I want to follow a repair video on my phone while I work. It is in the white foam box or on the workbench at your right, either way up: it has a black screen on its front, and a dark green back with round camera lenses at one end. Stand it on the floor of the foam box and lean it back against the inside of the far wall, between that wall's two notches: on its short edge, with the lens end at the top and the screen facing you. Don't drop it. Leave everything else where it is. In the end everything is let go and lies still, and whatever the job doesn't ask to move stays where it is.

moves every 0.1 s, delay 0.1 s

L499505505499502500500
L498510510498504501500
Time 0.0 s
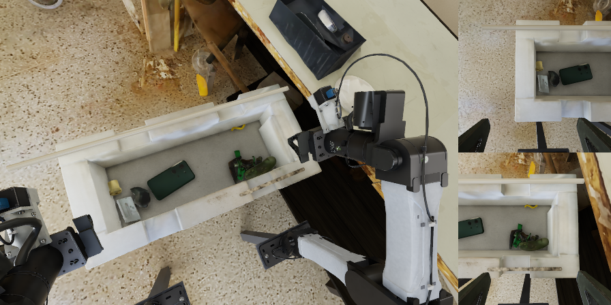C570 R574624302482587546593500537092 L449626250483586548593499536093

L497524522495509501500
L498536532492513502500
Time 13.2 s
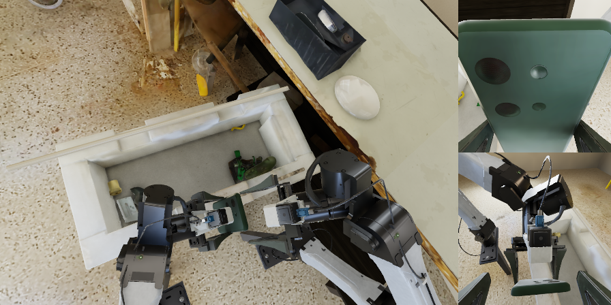C570 R532616252410541487484497599092 L531648253592534520521499402082

R500499494499497502500 L502490490501503496490
R500499495500498502500 L501496495500502498490
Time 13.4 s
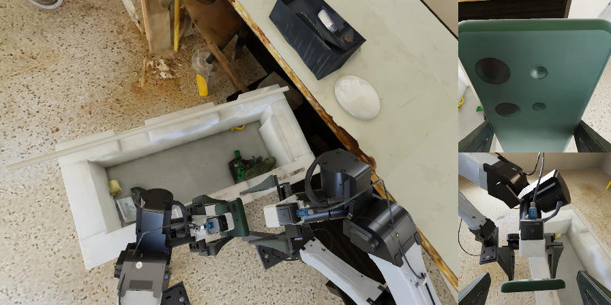C570 R532616252410540486483497599092 L531646251593532518519500402082

R500499496 L500499498
R500499498
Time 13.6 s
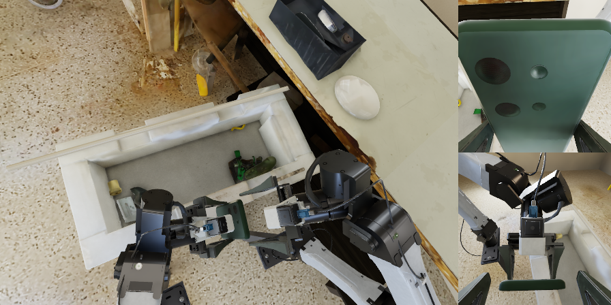C570 R532616251409540485482497598092 L531645251594531517519499402082

hold
hold
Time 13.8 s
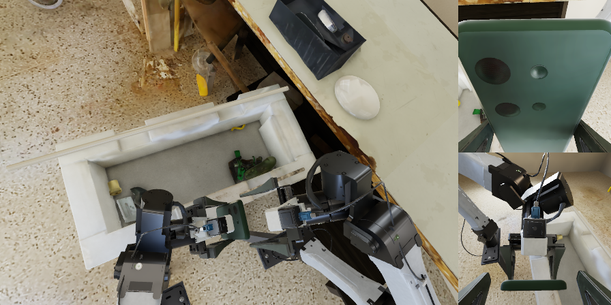C570 R532616251409539485482497598092 L531645250594531517518499402082

hold
R499502501499500499500
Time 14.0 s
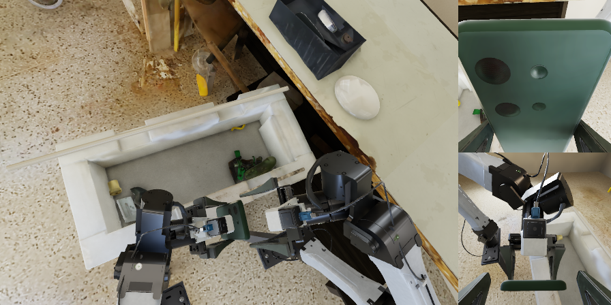C570 R532615251409539485482496598092 L531645250594531517518499402082

R499503501
R499508501497500498500
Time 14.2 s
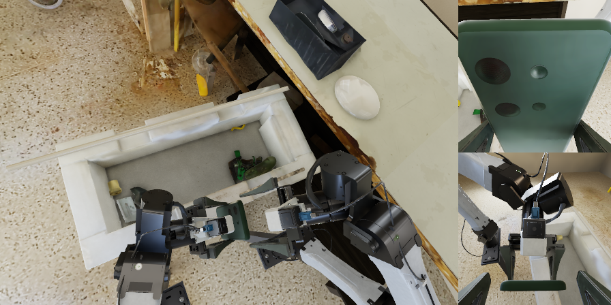C570 R532616251409539484482497598092 L531645250594531517518500402082

R499512502496500497500
R498516502495500496500
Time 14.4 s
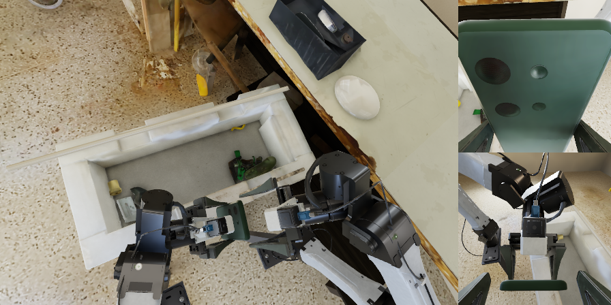C570 R532617251410540484482498598092 L531645250594531517518500402082

R497518501494499496500
R496521501495499496500
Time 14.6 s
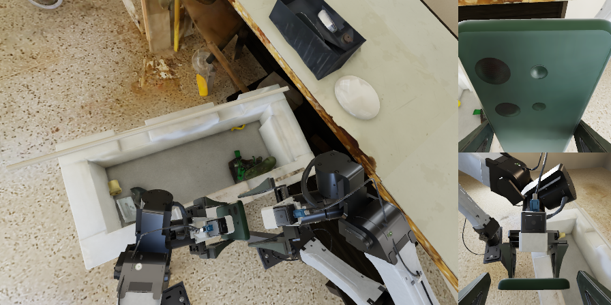C570 R532620251411541482481502598092 L531645250594531517518500402082

R495521501496500497500
R497515501498500498500
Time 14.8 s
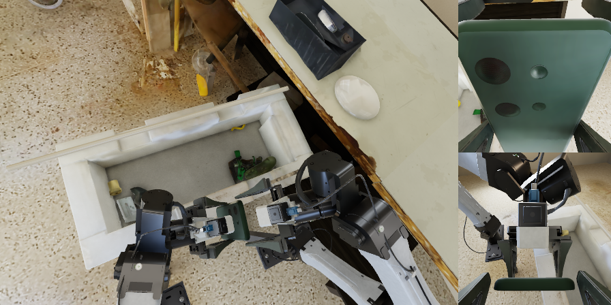C570 R531623251411542480480503598092 L531645250594531517518500402082

R498513500
R497511500
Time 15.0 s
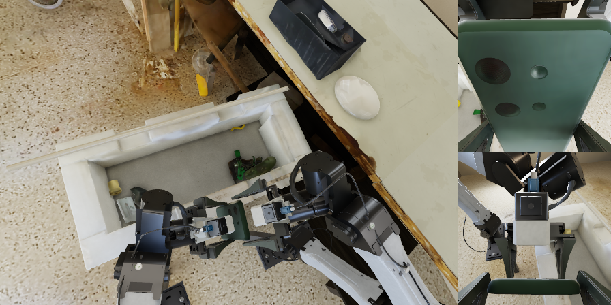C570 R530625251411542479479504598092 L531645250594531517518500402082

R498511500
R499511501500502498500
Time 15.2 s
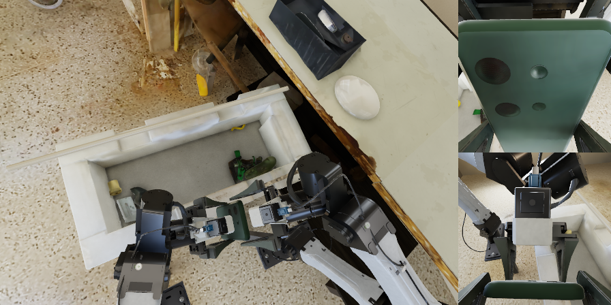C570 R530627250411541478478504597092 L531645250594531517518500402082

R499510502501503498500
R498511502501503498500
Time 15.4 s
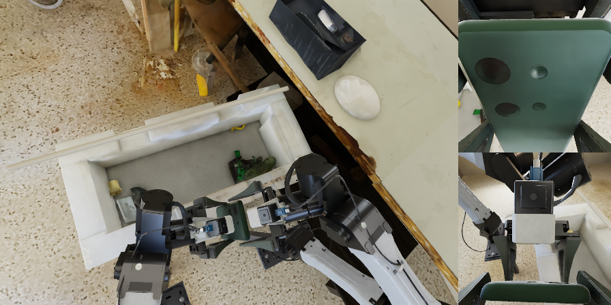C570 R529628250411541478477503597092 L531645250594531517518500402082

R498510502501503498500
R499509503500503497500
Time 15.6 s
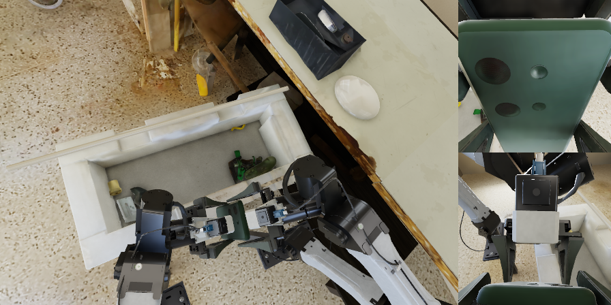C570 R529630250411541478477502597092 L531645250594531517518500402082

R500507503500503497500
R501504504500504498500
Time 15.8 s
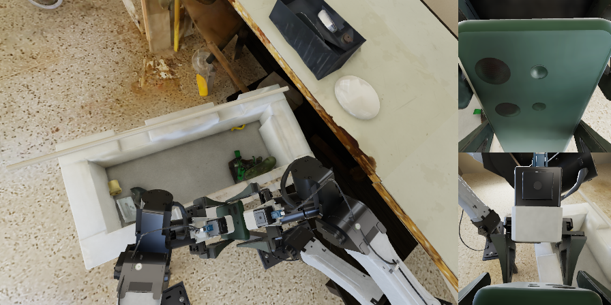C570 R528631249412541478477502597092 L531645250593531518518500402082

R501503504500503498500
R501502503500503498500
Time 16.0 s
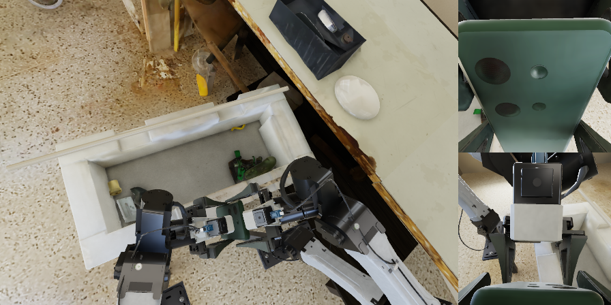C570 R528631250412541478477502597092 L531645250593531518518500402082

R501502503500503498500
R501502503500503498500
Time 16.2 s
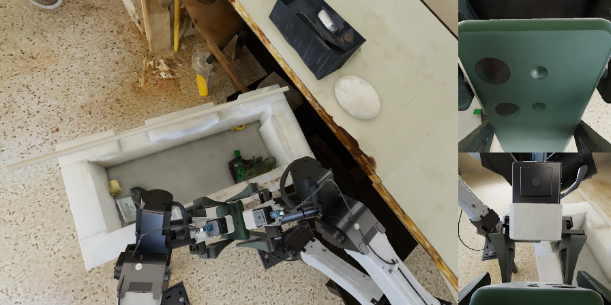C570 R528631250412542479478503598092 L531645250593531518518500402082

R501501502
hold
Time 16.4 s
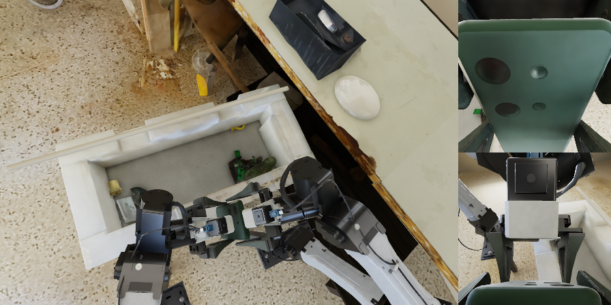C570 R529631250412543481480503598092 L531645250593531518518500402082

hold
R500499500500500500478
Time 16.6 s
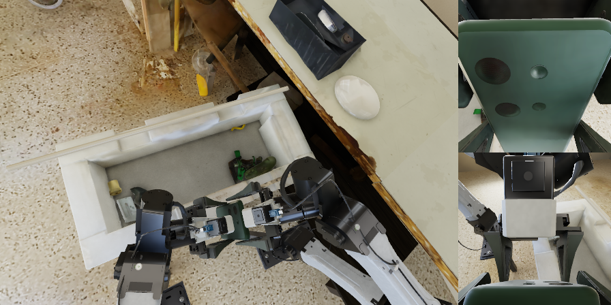C570 R529632251412543481480503598092 L531645250593531518518500402082

R500499499500500501478
R500499500501500501489
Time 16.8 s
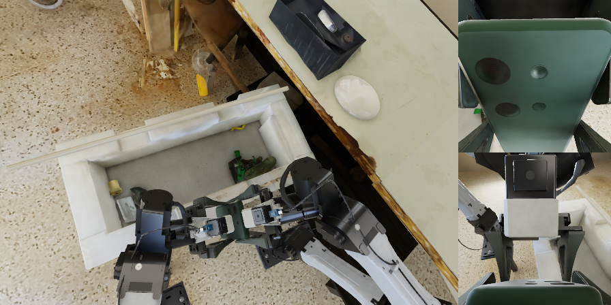C570 R529632250412543481480503598082 L531645251593531518519500402082

R500499500501500501489
R500499500500500501489
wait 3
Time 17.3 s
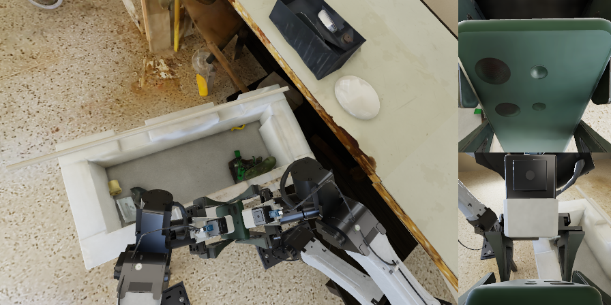C570 R529632250412543481480503598082 L531646251593531518519500402082

hold
L501500500500500499514
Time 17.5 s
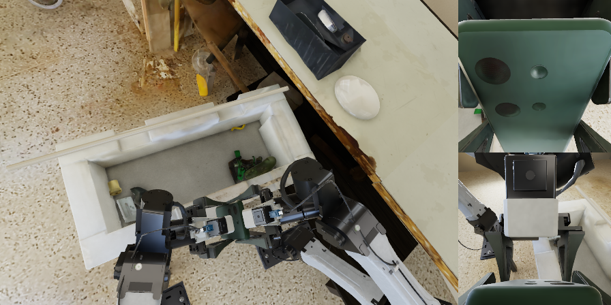C570 R529632250412543481480503598082 L531646251593531518519500402082

L501500500499500499511
L500500500499500499508
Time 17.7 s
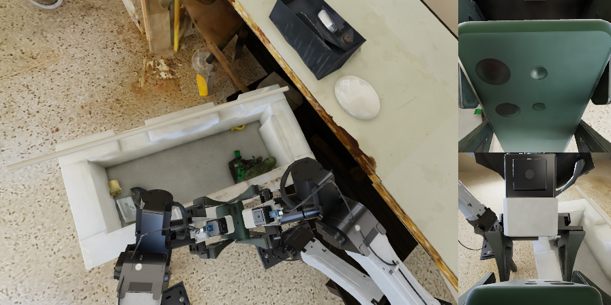C570 R529632250412543481480503598082 L531645250594530518518501402091

R500498500 L500503501
R499498500 L500504501
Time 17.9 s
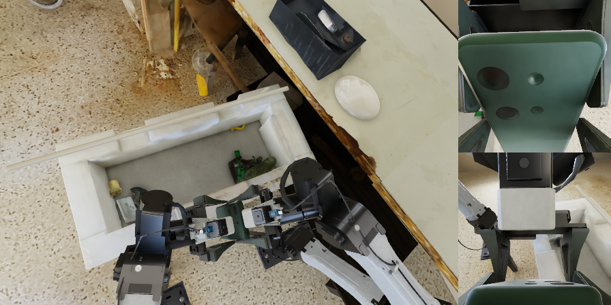C570 R529632250412543481480503598082 L531644250594530517518501402091

R499498500 L500504501
R499498500 L496503501
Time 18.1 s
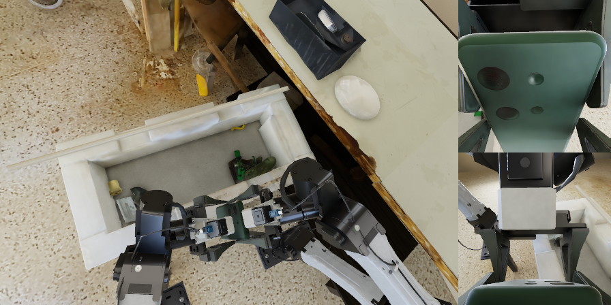C570 R529632250412543481480503598082 L531644250594530517518501402091

L493503500
L486500498
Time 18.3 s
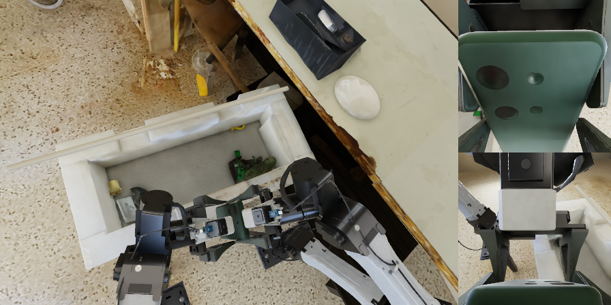C570 R529632250412543481480503598082 L531645250594530517518498402091

L479496499
R498500505500502498490 L475489500505501501500
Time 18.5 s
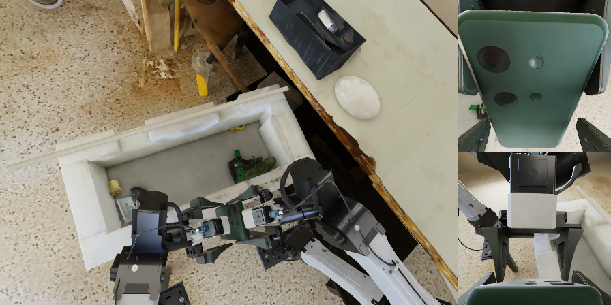C570 R529632250412542480480504598082 L527647248593532516520491403092

R497502509499504496490 L475483502510502500500
R494504518497509492490 L472481506515501500500
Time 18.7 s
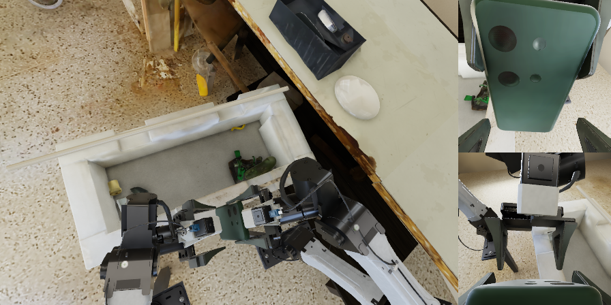C570 R528633251412544480481505598082 L523645246593533516521487403092

R491504526496513490490 L471482508516499501500
R489504533495517488490 L467485511516494502500
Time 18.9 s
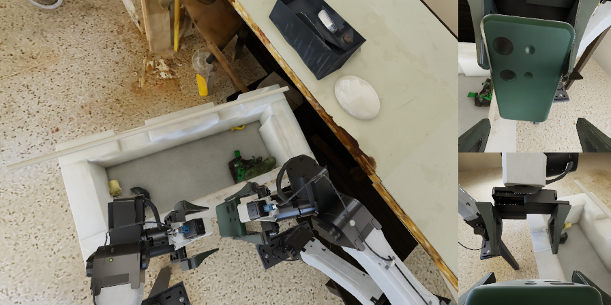C570 R527634254414548483486508599082 L518644247593532519523488403092

R488505536495520487490 L464487512516490502500
R489506538495522486490 L468491511512489502500
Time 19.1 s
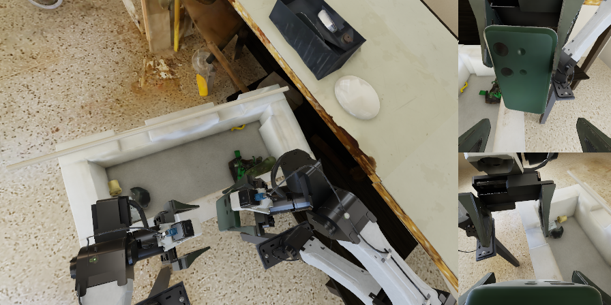C570 R525636259416553488494513599082 L512643249591532526530493405092

R489507539495524486490 L474492509510490502500
R490507541496525486490 L485492505507494502500
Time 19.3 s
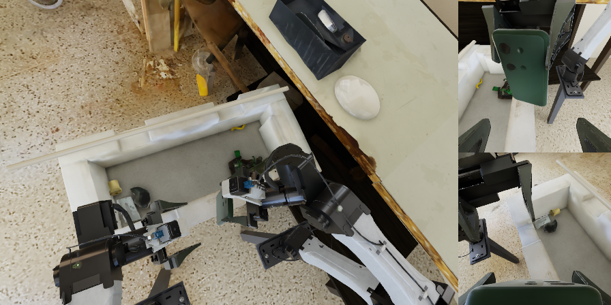C570 R523638264420559495505516599082 L507642250589531533536497407092

R491507541496526487490 L492492502505497501500
R492507542497526488490 L496494501504499501500
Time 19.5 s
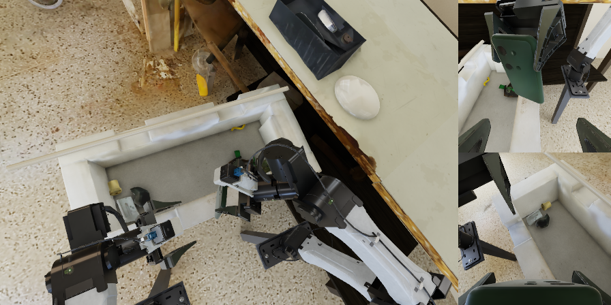C570 R521640270424565501517519597082 L506642251588531536538498407092

R492507543498527489490 L497494501504500501500
R492506543499527489490 L498494501504500501500
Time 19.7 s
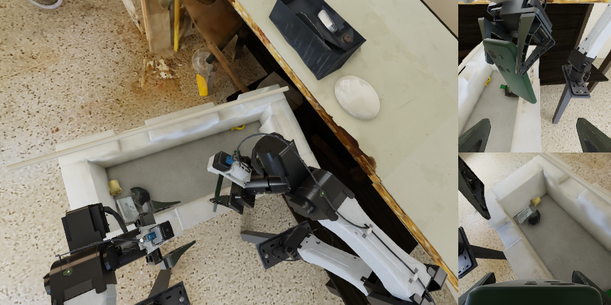C570 R519642275429570508530520593082 L506642251588531536538499408092

R492506543500528489490 L498494501504500501500
R493505543501529490490 L498494501503500500500
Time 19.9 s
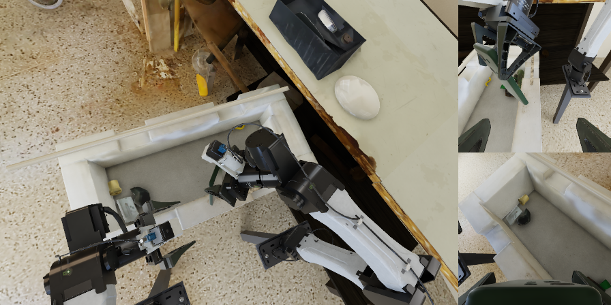C570 R517645281435575514542519589082 L506642251588531536538500408092

R494505543502529491490 L499494501503500500500
R495505543504530492490 L499495502503500500500
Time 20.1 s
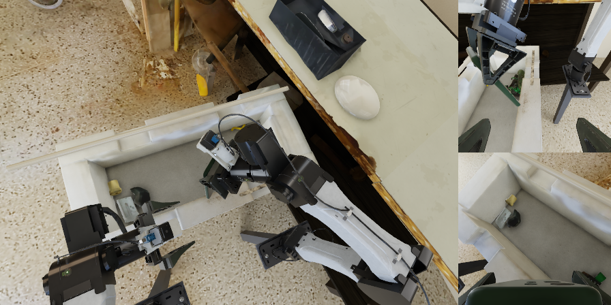C570 R516647286441578521553517583082 L506641251588531536538500408092

R495504543505530492490 L499497501
R495504542506531493490 L500498500
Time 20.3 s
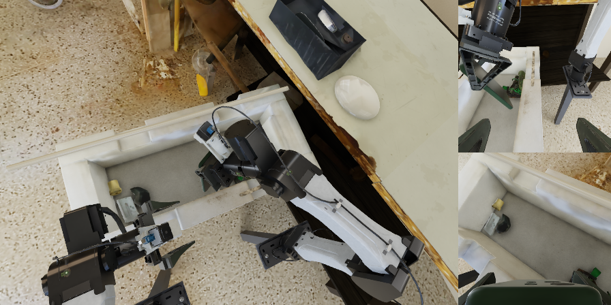C570 R514649292448581528564515576082 L505641251588530537538501408092

R495503543507531494490
R497503542508531494490
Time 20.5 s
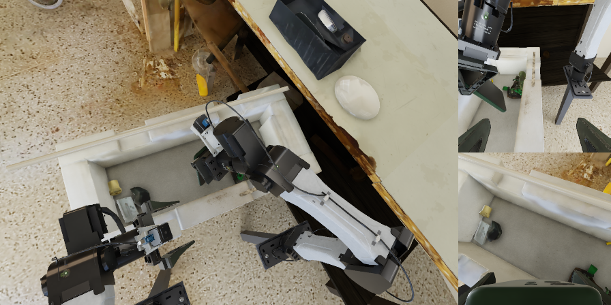C570 R512652297455582535573512567082 L505641251588530537538502408092

R497502542509531495490
R497506539510528496490
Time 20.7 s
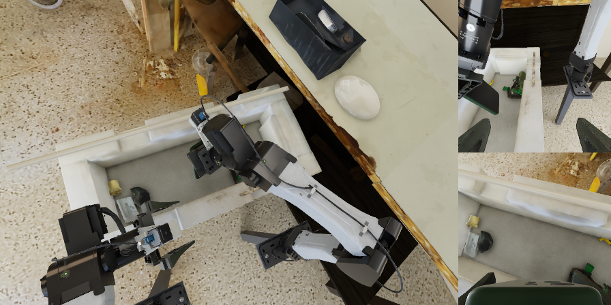C570 R511654302463583541582508557082 L505641251588530537538502408092

R498509537510525497490
R500519531509519497490
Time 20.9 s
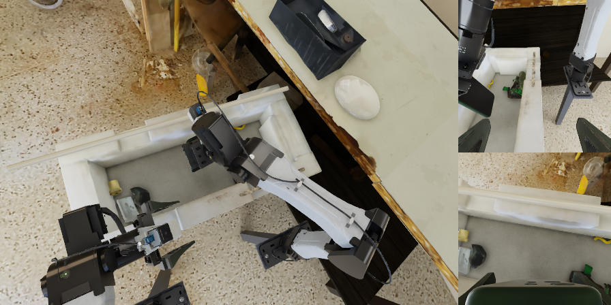C570 R509657307469582547588506548082 L505641251588530537538502408092

R500525527508515497490
R503520518506510497490
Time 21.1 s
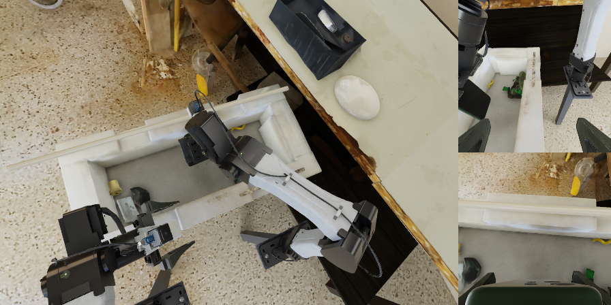C570 R507660311470579553590506543082 L505641251588530537538502408092

R508532512503508494490
R507538513503506495490
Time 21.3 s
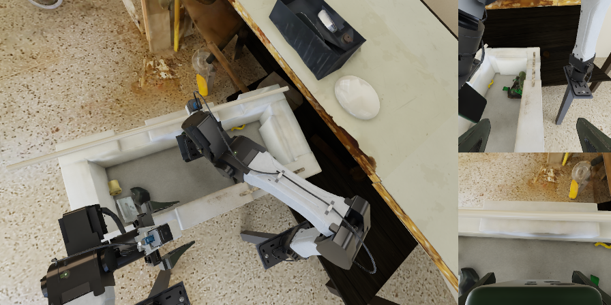C570 R506664313471579554591506541082 L505641251588530537538502408092

R508535512503505495490
R510536510501505493490
